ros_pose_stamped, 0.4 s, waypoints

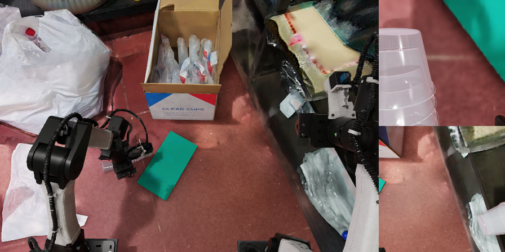R 272 -324 467, 50 0 -87, 1 -100 1, 94. L 300 194 21, -5 -14 -99, -93 -35 10, 84. Camera 17 -36 1055, 39 1 -92, 1 -100 0
right_pose: {position: {x: 0.2722, y: -0.3242, z: 0.4665}, orientation: {x: 0.966, y: 0.009, z: 0.258, w: 0.005}}
right_gripper: {position: 0.0940}
left_pose: {position: {x: 0.2996, y: 0.1937, z: 0.0206}, orientation: {x: 0.820, y: -0.567, z: 0.018, w: 0.073}}
left_gripper: {position: 0.0840}

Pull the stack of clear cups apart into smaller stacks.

right_pose: {position: {x: 0.2722, y: -0.3242, z: 0.4666}, orientation: {x: 0.966, y: 0.009, z: 0.258, w: 0.005}}
left_pose: {position: {x: 0.3254, y: 0.1769, z: 0.0304}, orientation: {x: 0.779, y: -0.563, z: 0.218, w: 0.167}}
left_gripper: {position: 0.0839}
